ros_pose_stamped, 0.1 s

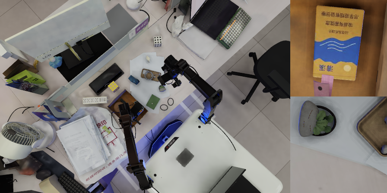R 374 -312 140, 5 16 -99, 97 -26 0, 87. L 390 33 106, 5 -20 -98, -100 -5 -4, 11. Camera 307 0 1279, 9 -10 -99, -73 -69 0
right_pose: {position: {x: 0.3742, y: -0.3115, z: 0.1405}, orientation: {x: -0.791, y: -0.606, z: -0.068, w: 0.051}}
right_gripper: {position: 0.0875}
left_pose: {position: {x: 0.3904, y: 0.0329, z: 0.1064}, orientation: {x: 0.719, y: -0.687, z: 0.088, w: 0.057}}
left_gripper: {position: 0.0106}

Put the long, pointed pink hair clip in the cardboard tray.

right_pose: {position: {x: 0.3741, y: -0.3116, z: 0.1403}, orientation: {x: -0.791, y: -0.605, z: -0.068, w: 0.050}}
right_gripper: {position: 0.0878}
left_pose: {position: {x: 0.4081, y: 0.0366, z: 0.0900}, orientation: {x: 0.708, y: -0.697, z: 0.089, w: 0.069}}
left_gripper: {position: 0.0062}
